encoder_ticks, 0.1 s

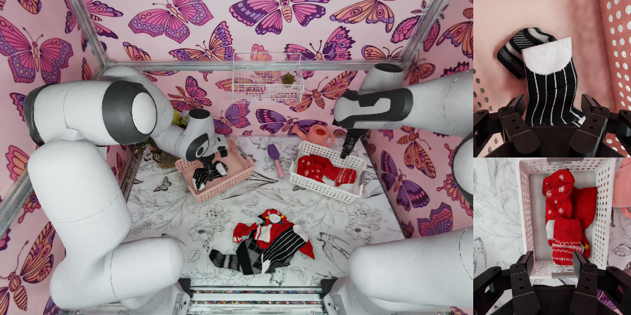R joints -3 -11 -1 -143 0 132 -112, 451 -333 232, 0 0 -100, 89 -45 0, 50. L joints 12 21 -23 -138 20 155 -1, 479 190 52, 0 1 -100, -95 -30 0, 71. Camera -136 61 890, 64 1 -77, 1 -100 0
2019,1925,2037,424,2044,3552,778,50,2189,2281,1782,480,2279,3816,2041,71

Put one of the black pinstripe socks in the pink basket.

2019,1925,2037,424,2044,3552,778,50,2192,2274,1775,481,2269,3806,2046,76
